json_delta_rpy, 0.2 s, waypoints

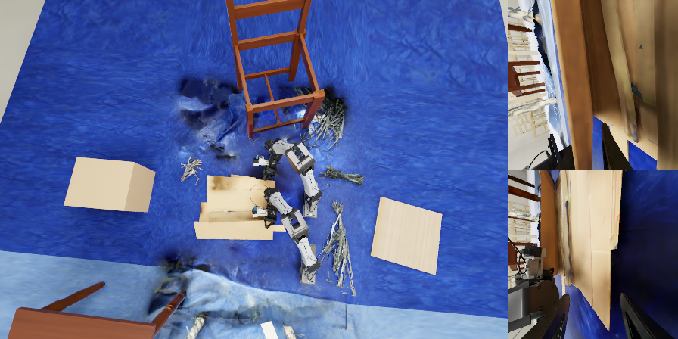R 282 -299 75, 36 73 -59, 3 -64 -77, 60. L 248 -7 61, 21 77 -60, -4 -61 -79, 20. Camera 331 -47 1403, 2 -21 -98, -100 -9 0

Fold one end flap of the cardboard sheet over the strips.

{"right": {"position": {"x": 0.0, "y": 0.0, "z": 0.2}, "rotation": {"roll": 0.1, "pitch": -0.1, "yaw": 0.0}}, "left": {"position": {"x": 13.6, "y": -11.1, "z": 16.6}, "rotation": {"roll": -13.9, "pitch": -2.4, "yaw": 3.7}, "grip": 0.40}}
